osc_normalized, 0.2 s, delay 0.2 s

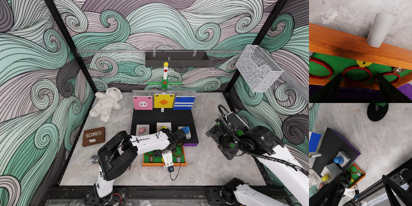R 196 -236 212, 39 -1 -92, -73 -61 -30, 97. L 212 6 24, 14 5 -99, -26 97 1, 78. Camera -55 59 792, 65 0 -76, 0 -100 0

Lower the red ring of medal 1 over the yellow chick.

[0.000, 0.000, 0.000, 0.000, 0.000, 0.000, -0.99, 0.001, -0.002, -0.002, -0.002, 0.000, -0.004, -0.29]
